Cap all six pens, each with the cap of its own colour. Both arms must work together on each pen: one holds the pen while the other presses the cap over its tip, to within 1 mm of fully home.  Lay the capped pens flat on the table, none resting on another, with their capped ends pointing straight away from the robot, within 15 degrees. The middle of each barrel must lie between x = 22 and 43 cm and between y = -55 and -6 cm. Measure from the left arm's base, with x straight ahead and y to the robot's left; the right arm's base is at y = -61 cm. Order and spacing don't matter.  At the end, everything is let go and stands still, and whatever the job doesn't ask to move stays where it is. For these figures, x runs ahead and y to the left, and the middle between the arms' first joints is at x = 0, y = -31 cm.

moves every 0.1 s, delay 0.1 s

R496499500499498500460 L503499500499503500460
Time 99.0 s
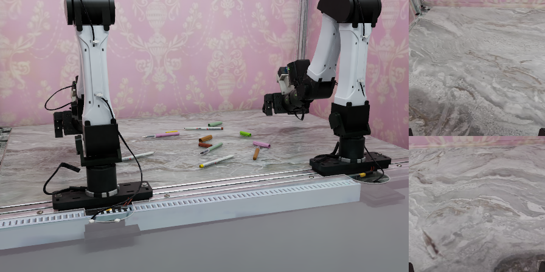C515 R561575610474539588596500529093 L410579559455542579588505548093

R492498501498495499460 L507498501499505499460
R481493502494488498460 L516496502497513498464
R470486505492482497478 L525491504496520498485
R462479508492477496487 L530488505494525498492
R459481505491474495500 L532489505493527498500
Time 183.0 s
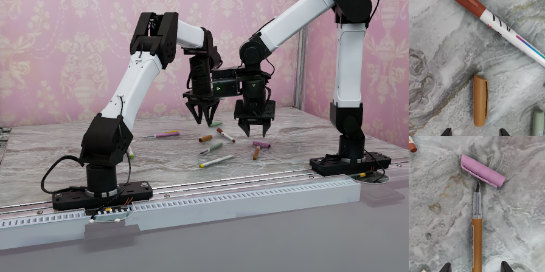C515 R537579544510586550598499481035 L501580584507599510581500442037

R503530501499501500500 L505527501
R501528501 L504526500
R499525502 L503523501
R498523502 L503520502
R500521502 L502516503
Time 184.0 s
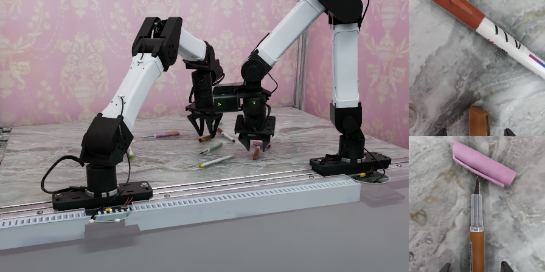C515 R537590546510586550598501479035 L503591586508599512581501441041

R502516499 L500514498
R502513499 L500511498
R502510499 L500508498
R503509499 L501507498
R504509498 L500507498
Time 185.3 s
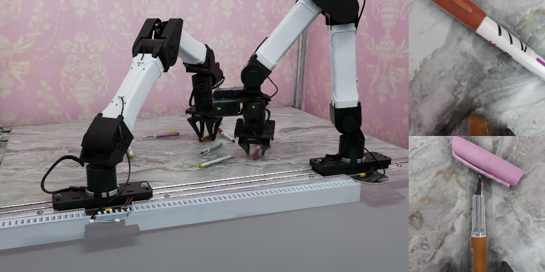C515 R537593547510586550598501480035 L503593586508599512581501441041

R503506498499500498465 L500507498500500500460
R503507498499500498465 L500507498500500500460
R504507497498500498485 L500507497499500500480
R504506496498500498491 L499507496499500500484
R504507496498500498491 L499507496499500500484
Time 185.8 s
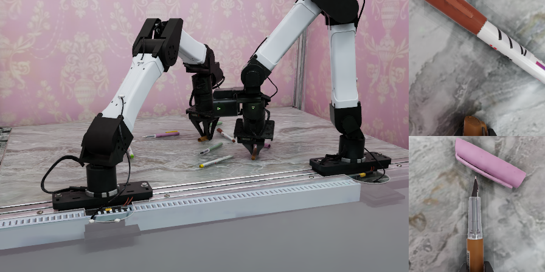C515 R537593547509585551598501480010 L503593586508599513581501441016

R504507496498500498491 L499507496499500500484
R504507496498500498491 L499507496
R504507496498500498491 L499507496
R504507497498500498491 L499499495
R505507497498500498491 L498492495
R504499494498500498491 L497477493
R503492492498500498491 L497463492
R503492492498500498491 L497463494
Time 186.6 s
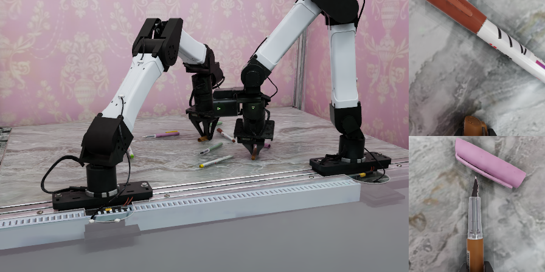C515 R537593547509585551598501480010 L502592585508599511581501441016

R502477488 L497457498501497498490
R496462485 L495456497501495497490
R490455486498499503491 L489457498500487494490
R490456490499497505491 L484460498499481491490
R490468499499490505491 L480463499499476489490
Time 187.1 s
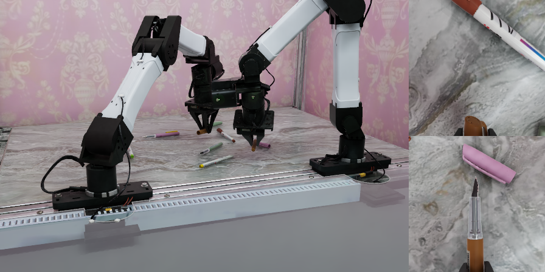C515 R535584544509585552598500483010 L502586583508599508583498445016

R486477505499484507491 L476467500498472489490
R479480511499478509491 L475473498498471488490
R474484514499475511491 L479475499498471487490
R470486514499473512491 L481476499500472487490
R465487512498471513491 L482474503502472486490
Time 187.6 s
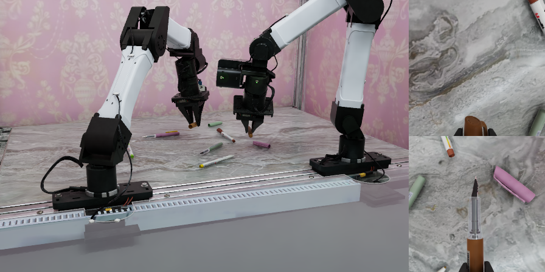C515 R532577548493586551600507501010 L493581582515599506596487474016

R461486511497470515491 L482474504503472486490
R459485511496469516491 L482474505504471486490
R458485510496469517491 L482475506505471486490
R456484509496468518491 L482476506506471486490
R455483508495467519491 L482477507507472485490
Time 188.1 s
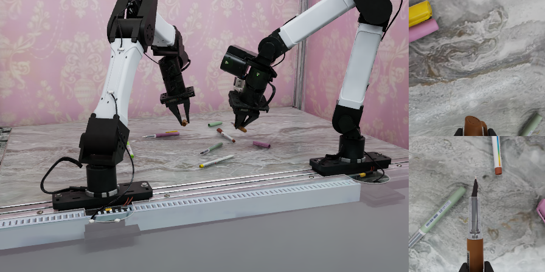C515 R524576555471586541594518528010 L485579580524597511597475507016

R454482507495467520491 L482477509509472486490
R453483507494467519491 L482477510510472486490
R452484506494466519491 L482477510510472486490
R450480508493466520491 L482477511511472487490
R447473510494466522491 L481478512512471487490
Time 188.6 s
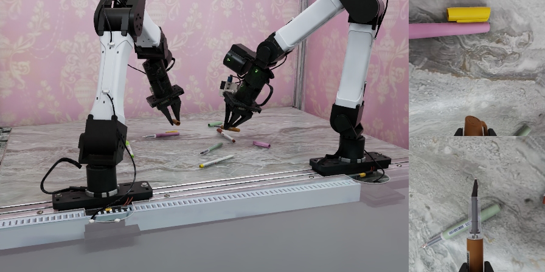C515 R517579561453586519580532551010 L478578579529593523585464537016

R448472510494467523491 L480479512513471488490
R450474509494467522491 L479479513514471488490
R454477508492467520491 L478479514515471489490
R457479507491467519491 L476479515516471490490
R462481505490467517491 L475479515517471491490
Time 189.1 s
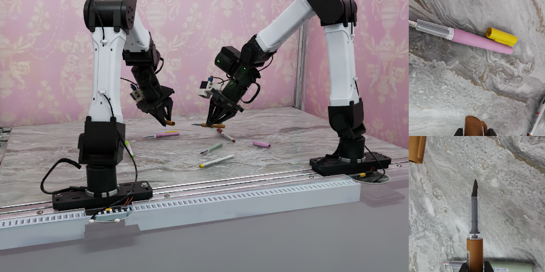C515 R503579569440579492555549568010 L472579578530587539564452560016

R466484502489468516491 L474479516518471492490
R474484497490473514491 L473479516518470493490
R481484493491478512491 L472479516519470494490
R489482489493485510491 L471479516520470495490
R491481490495490509491 L469479515520469495490
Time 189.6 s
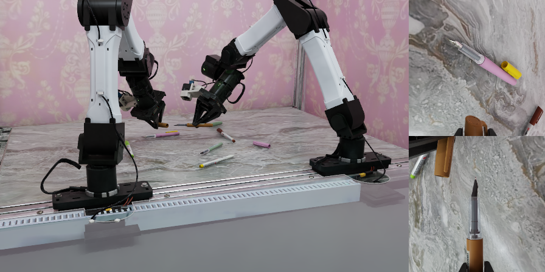C515 R494580573440572467530560574010 L465580577520581555539442571016

R492481492496494508491 L481477514518475496490
R491482495496496508491 L493475512516481497490
R490482497497497508491 L501474511514487499490
R489482497497497509491 L505475508513491499490
R489483498498497509491 L503478506511493499490
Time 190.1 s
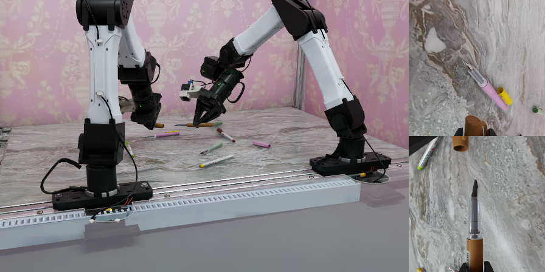C515 R494579572441571463527561574010 L462581578507575566521434572016

R489483498498497508491 L501480505509494500490
R490483498498497508491 L502480505509495500490
R490483498498497508491 L504480504508497500490
R489483498498498508491 L504480504508497500490
R489483499498498508491 L501480504508497500490
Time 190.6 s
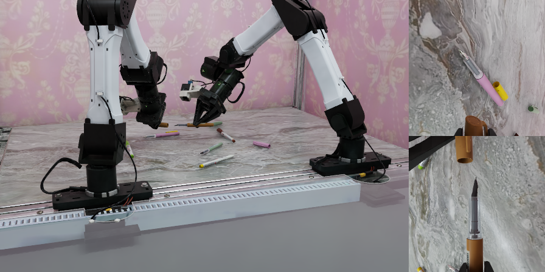C515 R495579571441571462527561574010 L465580578505573568518433571016

R489483499498498508491 L499481504508497500490
R489483499498498508491 L497481505507497500490
R489483499498498508491 L496482505507498500490
R489483499498498508491 L497481505507498500490
R490485499498498508491 L497481505507498500490
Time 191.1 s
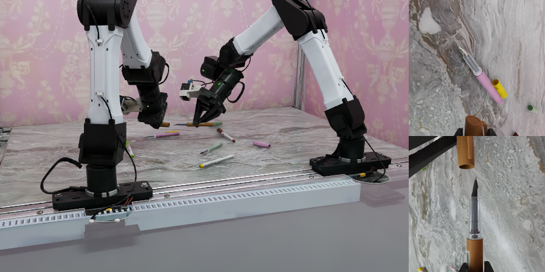C515 R494578572440571462526562574010 L466580577505573568518432571016

R493488498498498506491 L497481505507498500490
R495493498499499504491 L497481505507498500490
R497495499499499503491 L497481505507498500490
R497496500 L497483505507498500490
R497496500 L500489504505499499490
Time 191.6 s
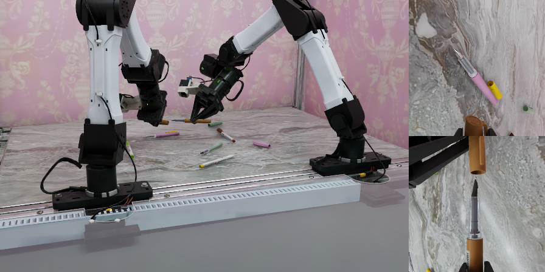C515 R492576571438567460522564573010 L465577578503571570517430570016

R497496501 L500496502
R498497500
R498498500
R499498500
R499498500
R499498500
R499498500
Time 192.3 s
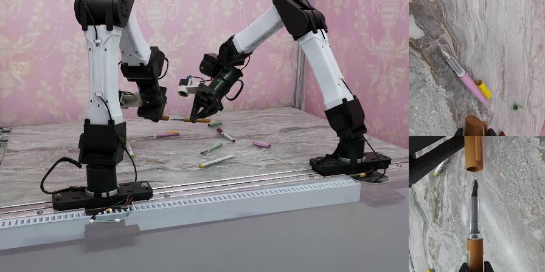C515 R492576571437567460522564573010 L465575579503569573516428567016

R499498500
R499498500
hold
hold
hold
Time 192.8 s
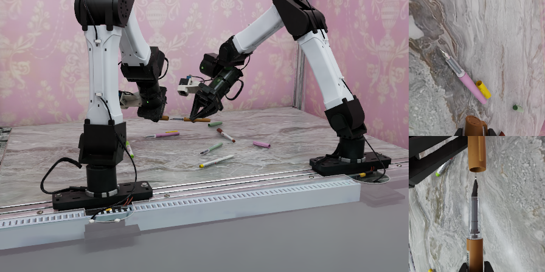C515 R492575571437566459521565573010 L465575579503568573516428567016

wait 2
R500501500499501499491 L500501500500503503490
R500500500498502499491 L500501500500505505490
R499500500498502499491 L501501500500505505490
R500500500498502499491 L501501500500504504490
L504501499500503502490
L507501498
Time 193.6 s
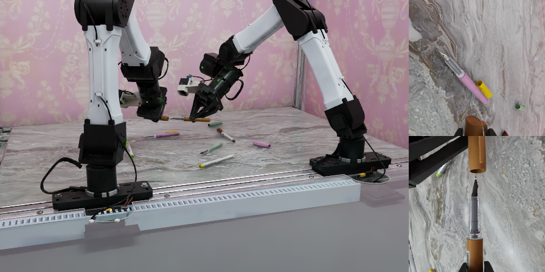C515 R492575571437566459521565573010 L465575579503568573520428567016

R500501500 L510501497
R499501500500501499491 L513501496499501500490
R499501500502499500491 L515502494499499498490
R499501501503498501491 L514502494498498496490
R500501502504498501491 L520503493498499495490
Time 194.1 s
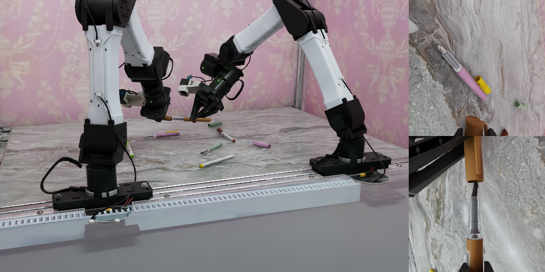C515 R492575572437566459522566572010 L467575578501568574520428566016

R499501502504498501491 L524502492498500495490
R498501502503499500491 L527502492498502496490
R498501501 L525502492498502499490
R494498503503500502491 L520502493498503499490
R490495505505500504491 L522503493497506498490
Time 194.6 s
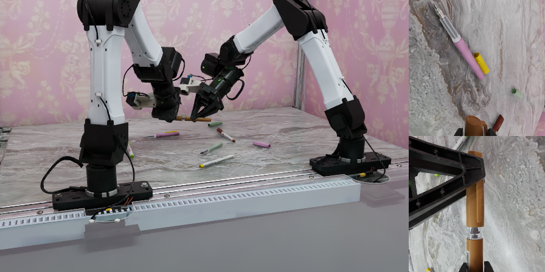C515 R492575572436566460520564574010 L476575576505567574516426566016

R484490509508499508491 L528503492496510495490
R477484513511499512491 L539502489495515492490
R471479516513499515491 L548502487495518490490
R466474519515498519491 L557501484494522488490
R466474519515498519491 L556501484494522488490
R466474519515498518491 L555501484494521488490
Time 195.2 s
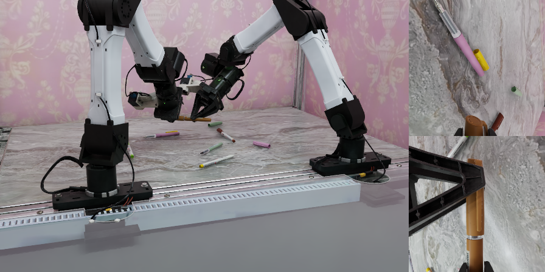C515 R492575572436566460520564574010 L477575576504567574516426566016

R467474519515498518491 L553502484494521488490
R467474519515498518491 L553502485494521488490
R467474519515498518491 L553502484494521488490
R467474519515498518491 L553501485494521488490
R476482514511499513491 L538502489495515492490
R483489510508499509491 L526503492496511495490
R487492508507500506491 L520503494496508496490
R492496505505500503491 L512503495497505498490
R496499503503500501491 L506503497497503500490
R499501501502500499491 L501503498497501501490
R501503500501501498491 L498503498497500502490
R503504498500501497491 L496503498497499502490
R503505498500501497491 L495503499497499502490
R505506497499501496491 L493504499497498503490
R507507496498501495491 L490503499498497504490
R509508495498501494491 L487503500498496505490
R510509493497501493491 L484503500498495505490
R511510492496501492491 L483503500498494505490
R511510492497501492491 L485503500498495505490
R510509493497501493491 L485503500498495505490
R510509493497501493491 L485503499498495505490
R510509493497501493491 L485503500498495505490
R510509493497501493491 L485503500498495505490
R510509493497501493491 L485503499498495505490
R510509493497501493491 L485503499498495505490
R510509493497501493491 L485503500498495505490
R510509493497501493491 L485503500498495505490
R510509494497501493491 L485503500498495505490
R510509495498501494491 L485503500498495506490
R509508495498501494491 L484502501498495506490
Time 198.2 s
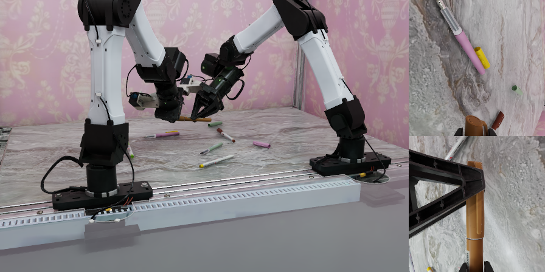C515 R493575572437566459520565574010 L477575575504567574515426566016

R508508496498501494491 L484502501499495506490
R508508496498501494491 L484502501499495506490
R508508496498501495491 L483501502499495506490
R508508496498501495491 L483501502499495506490
R508508497499501495491 L483501502499495506490
R508508496499501495491 L483501502499495506490
R507508496499501495491 L483501502499495506490
R507507496498501495491 L484501502499495506490
R507507497498501495491 L484501502499495506490
R508507497498501495491 L485501502500496506490
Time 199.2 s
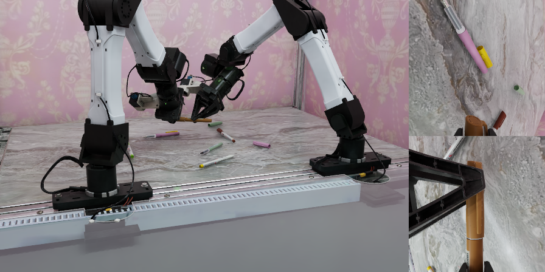C515 R493575571437566459520565573010 L478575575504568573515427567016

R507507496498501495491 L485500502500496506490
R507507496498501495491 L485500502500496505490
R507507496498501495491 L485500502500496505490
R507507496498501495491 L485500503500496505529
R507507496498501495491 L485500502500495505529
R507507497498501495491 L486500503500496505523
R500501502
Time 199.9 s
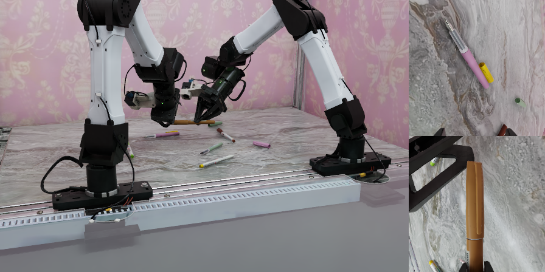C515 R496577569442569457526566571010 L472575576496568573516428568043

R494498505503499504491 L510500500499504498500
R492497505503499505491 L511500500499504497500
R491496506504499506491 L510497498499504496500
R491496506504499506491 L507493495500505496500
R491496506504499506491 L502487490500505495500
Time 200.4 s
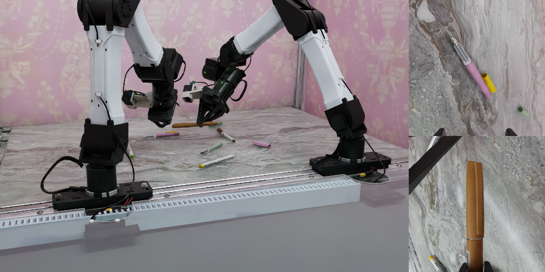C515 R497578569444570456528566570010 L470576575492568573517429568043

R491496506504499506491 L498480485500505495500
R495495508505501505491 L499482483500505495500
R498494510507504505491 L503489483498506495500
R508490515511510503491 L508500486496514504500
R516482521516515503491 L511506490494521512500
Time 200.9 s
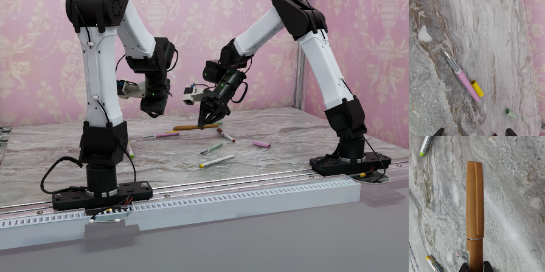C515 R499581568445571457531565569010 L465567572490565575516427566043

R519473528521519503491 L514507492493534527500
R518471534524520504491 L515506494493544538500
R517476535524521502491 L515504496493552546500
R519483535522521500491 L515504496493555550500
R520486536522522498491 L515504496493557552500
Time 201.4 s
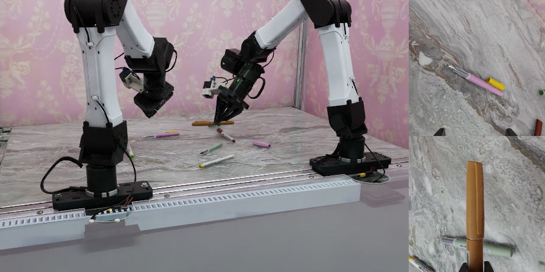C515 R512578571444581482550551570010 L464568571489567574565449556043

R521485537522522498491 L516504496493558553500
R522486537522522497491 L516503496493558554500
R522486537522522497491 L516502497493558554500
R523488537522522496491 L515502497493558554500
R524489537521523495491 L515502497493559554500
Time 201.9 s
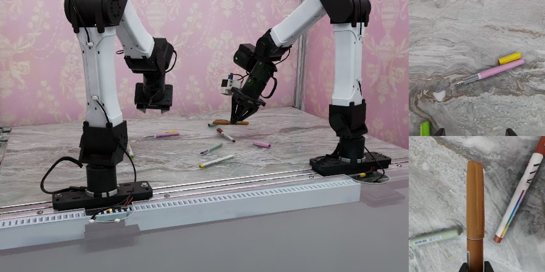C515 R524579577454589509572531563010 L463568571488567573599514503043

R524490538521523494491 L515501498494559554500
R525490538521523494491 L516501498494559554500
R523498540520522494491 L516501498495550544500
R522506541519521495491 L516501498496542534500
R514505538517517497491 L516501498497531522500
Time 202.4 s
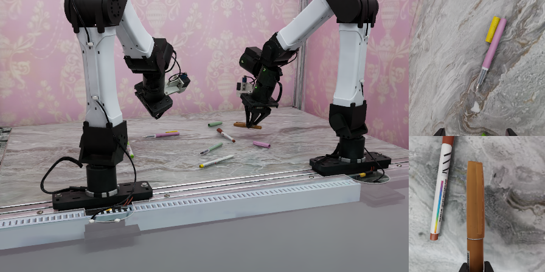C515 R537583583475592530588509547010 L463568571488567573554567448043

R507514538515513499491 L520500497497524510500
R500520537514510500491 L523499497497519501500
R496513533513508502491 L524499497497515496500
R492505530512505504491 L534495496495518492500
R494504522508504504491 L543491495492522489500
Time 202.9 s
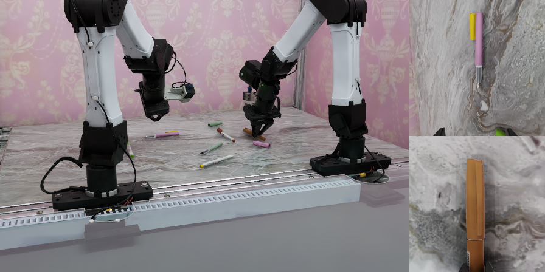C515 R542592590486590541593499536010 L464570570490569572529571435043

R495503517506503504491 L552488495489527487500
R496502513505502503491 L556488494487529486500
R498502509504502502491 L557495489485530487500
R498502508503501502491 L558503485482530488500
R498502507503501501491 L559509481480531489500
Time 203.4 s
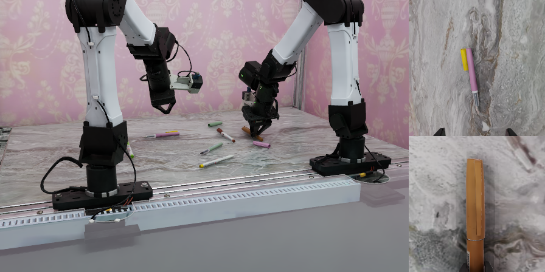C515 R541593593485588545594499534010 L474564571509576564517562423043

R498501507503501501491 L560508480479531490500
R499501507503501501491 L560507479479531490500
R498501507503501501491 L558507478479530491500
R499501507503501501491 L557509475479530491500
R498501507503501501491 L556511473478529492500
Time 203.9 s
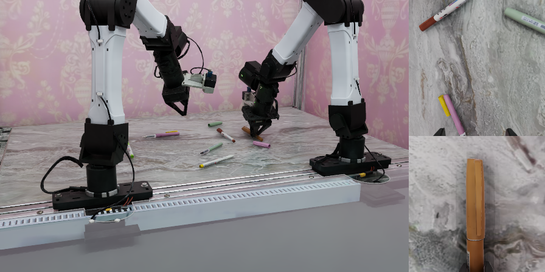C515 R541593593485588545594499534010 L488566570525587542493545411043

R498501507503501501491 L555512472478529493500
R498501507503501501491 L555512472477529494500
R499501507503501501491 L551512471478527495500
R499501507503501501491 L546512470479524495500
R499501507502501501491 L540511468480520495500
